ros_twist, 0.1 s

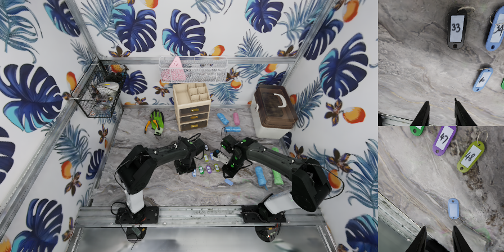R 175 -143 91, -14 17 -98, 68 -70 -22, 33. L 201 82 62, -5 8 -100, 24 -97 -9, 33. Camera -131 62 892, 62 -1 -79, -1 -100 0

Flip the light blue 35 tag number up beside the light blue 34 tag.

right_twist: {linear: {x: -0.003, y: -0.004, z: -0.071}, angular: {x: -0.02, y: -0.01, z: -0.01}}
right_gripper: {position: 0.033}
left_twist: {linear: {x: 0.005, y: 0.001, z: 0.000}, angular: {x: -0.01, y: -0.02, z: 0.02}}
left_gripper: {position: 0.033}
